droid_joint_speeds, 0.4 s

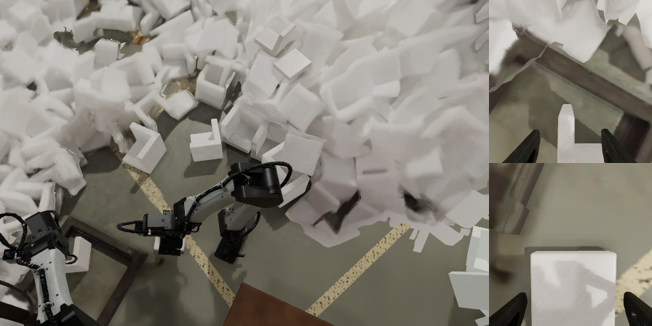R joints 33 67 24 -27 8 8, 200 -156 30, 38 8 -92, 39 -92 8, 94. L joints -31 124 104 -52 -26 -57, 455 70 108, 46 23 -85, 50 -87 3, 60. Camera -165 30 1133, 20 -43 -88, -91 -41 0

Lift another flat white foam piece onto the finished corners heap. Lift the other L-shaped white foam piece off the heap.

[-0.08, 0.01, -0.04, 0.05, -0.07, -0.01, 0.00, 0.00, -0.01, 0.00, 0.00, 0.01, 0.00, 0.37]
